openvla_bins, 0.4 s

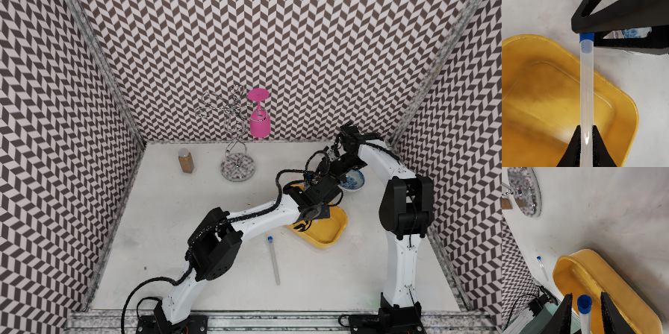R 235 51 943, -59 51 63, 80 42 42, 33. L 214 139 876, 35 16 92, 94 -12 -33, 12. Camera 878, -1 -63 -78

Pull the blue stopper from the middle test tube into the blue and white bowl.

128 128 128 128 128 128 88 128 128 128 128 128 128 0
